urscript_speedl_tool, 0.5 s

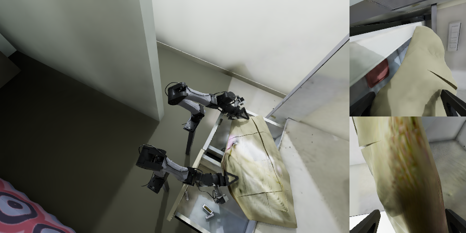R 304 1019 150, 98 17 7, -17 98 6, 92. L 438 1053 527, 81 33 -48, 20 -93 -30, 92. Camera 1256, 0 89 46, 100 0 0

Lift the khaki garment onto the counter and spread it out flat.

speedl(in_tool([-0.003, 0.002, 0.028, 0.00, -0.01, 0.01]), a=5) # right
rq_move(0) # right
speedl(in_tool([-0.008, 0.004, 0.025, -0.10, -0.18, -0.01]), a=5) # left
rq_move(0) # left
